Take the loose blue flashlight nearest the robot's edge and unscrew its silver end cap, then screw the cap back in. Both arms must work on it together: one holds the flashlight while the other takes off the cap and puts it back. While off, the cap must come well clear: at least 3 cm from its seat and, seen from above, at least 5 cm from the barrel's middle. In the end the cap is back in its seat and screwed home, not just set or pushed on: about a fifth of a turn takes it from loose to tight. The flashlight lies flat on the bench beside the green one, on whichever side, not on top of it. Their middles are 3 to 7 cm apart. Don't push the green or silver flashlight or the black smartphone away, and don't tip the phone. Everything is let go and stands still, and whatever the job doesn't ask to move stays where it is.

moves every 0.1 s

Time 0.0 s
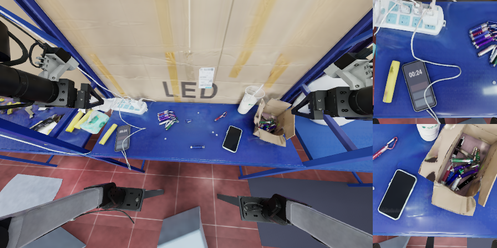C559 R591567300501589546600501496092 L417563313504586550600500492092

L503502500500501500460
L506504499500503500460
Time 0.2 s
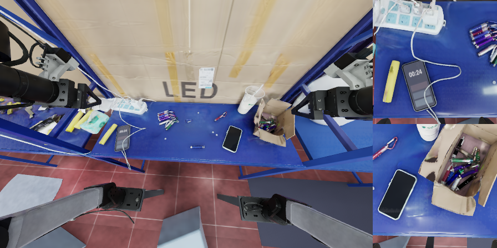C559 R591567300501589546600501496092 L417564313505587550600499492063

L519513496501509500467
L533519495503516501487
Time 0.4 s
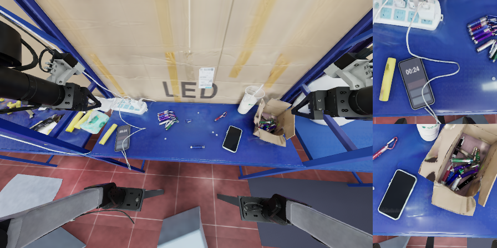C559 R591567300501589546600501496092 L420568312507588547599499488044

L550526492506524501494
L558527493509530501500
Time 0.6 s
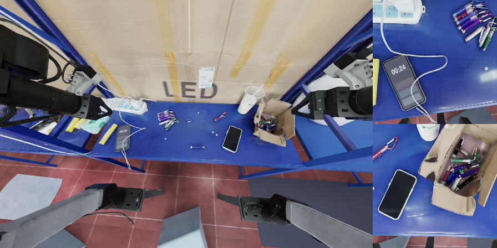C559 R591567300501589546600501496092 L428575309512589544597499475041

L563529495510533501500
L566529498511534500500
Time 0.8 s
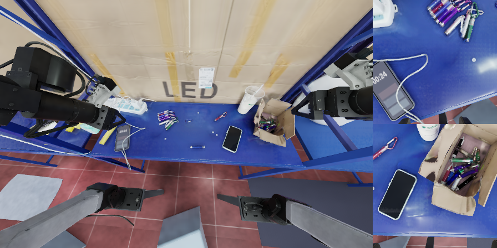C559 R591567300501589546600501496092 L438582306519589542591500458041

L568530500511534499500
L569530499511534497500
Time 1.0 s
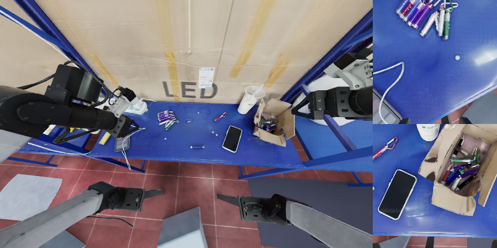C559 R591567300501589546600501496092 L446588304524589539584501446041

L570529499511534496500
L572528499511535495500
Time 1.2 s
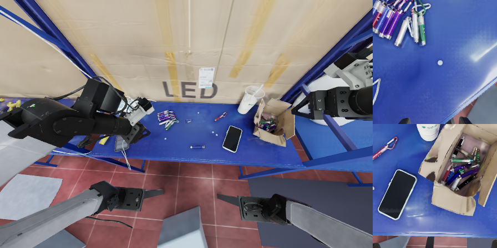C559 R591567300501589546600501496092 L458597302532588535570503429041

L574529499510535495500
L576533499509536495500
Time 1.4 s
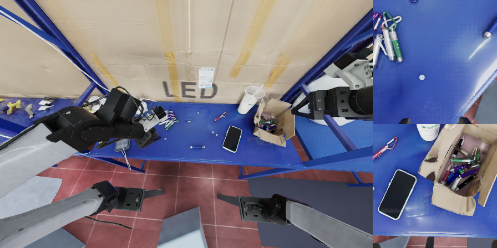C559 R591567300501589546600501496092 L468604300537588530556505417041

L576534497508536495500
L577533496508536494500
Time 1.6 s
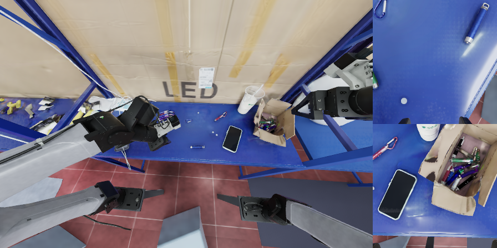C559 R591567300501589546600501496092 L479611299541588524541506409041

L569527497508532494500
L561522497507529493500
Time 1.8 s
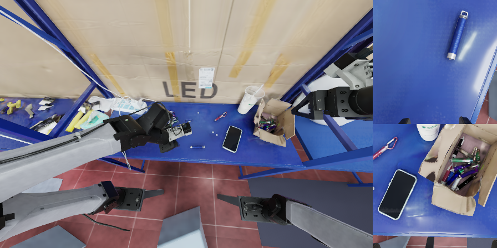C559 R591567300501589546600501496092 L488618298545588518526507404041

L544511498506521493500
L532502500504515493500
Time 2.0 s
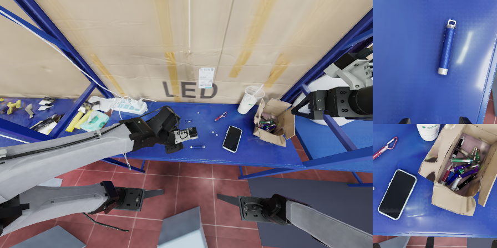C559 R591567300501589546600501496092 L493621297547587516517508402041

L522494500503510493500
L516492500502507494500
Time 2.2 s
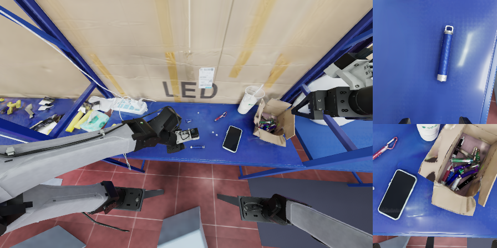C559 R591567300501589546600501496092 L494622297548586515515509402041

L514492500502506495500
L513493499501505495500
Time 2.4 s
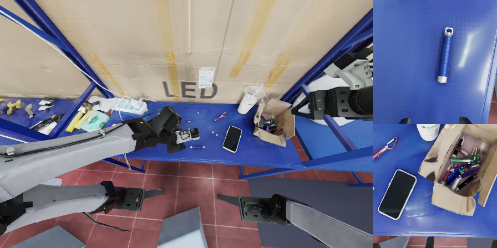C559 R591567300501589546600501496092 L495621298549586516514510401041

L512493499501505496500
L512493499501505496500
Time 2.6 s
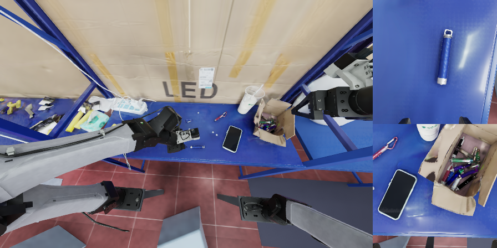C559 R591567300501589546600501496092 L495621297550586515513510401041

L510494499500504496500
L508494501501502497500
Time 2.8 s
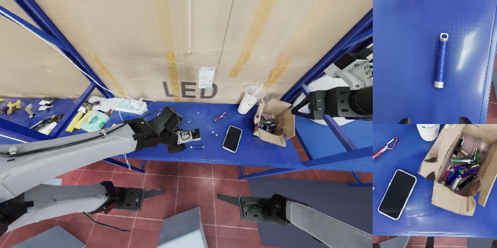C559 R591567300501589546600501496092 L497621297551585514511509401041

L506494502
L504496502
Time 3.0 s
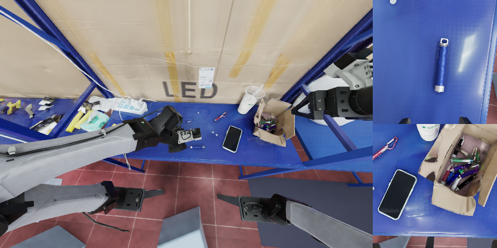C559 R591567300501589546600501496092 L498620297552584514510510401041

L501498501
hold
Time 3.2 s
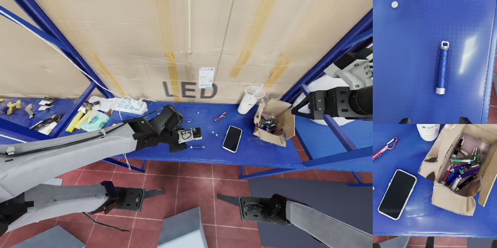C559 R591567300501589546600501496092 L498619297553584514510510401041

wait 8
L502505500499500501495
L504508500498501502495
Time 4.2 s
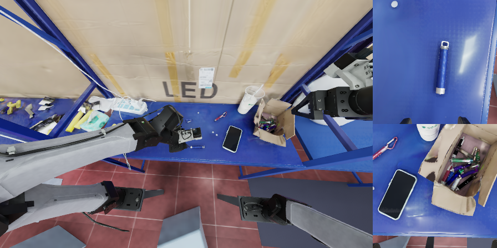C559 R591567300501589546600501496092 L498620297552584514510510401038

L516521502495503505500
L527530503494506507500
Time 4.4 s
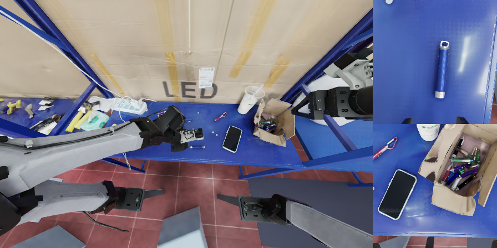C559 R591567300501589546600501496092 L501623298550586511509508401037

L531535503493507509500
L527535500493507509500
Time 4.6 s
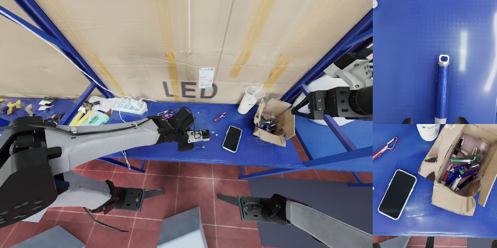C559 R591567300501589546600501496092 L507630299547588506505505400037

L516526498494506507500
L506521495495504506500
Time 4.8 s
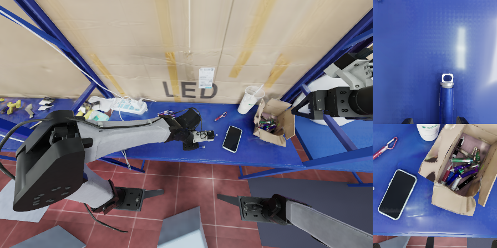C559 R591567300501589546600501496092 L511634300545589504503503400037

L498516492495503506500
L497513491495503505500
